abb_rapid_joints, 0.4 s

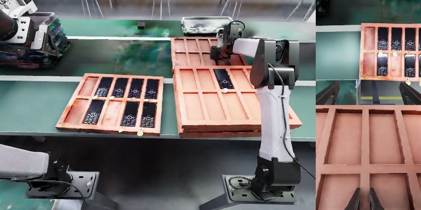R joints 1 145 120 -16 1 0, 665 -303 47, 74 0 -67, 0 -100 0, 15. L joints 12 77 99 -84 6 11, 280 353 305, 47 0 -88, -1 -100 0, 92. Camera -98 8 544, 62 1 -78, 2 -100 0
T_ROB_R: MoveAbsJ [0.8,145.4,120.4,-16.5,0.6,-0.3], vmax, fine, tool0;
T_ROB_R: g_MoveTo 14.9;
T_ROB_L: MoveAbsJ [11.9,77.2,99.1,-83.7,6.5,11.3], vmax, fine, tool0;
T_ROB_L: g_MoveTo 92.0;

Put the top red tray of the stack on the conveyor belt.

T_ROB_R: MoveAbsJ [0.8,146.2,119.0,-16.3,0.6,-0.3], vmax, fine, tool0;
T_ROB_R: g_MoveTo 0.0;
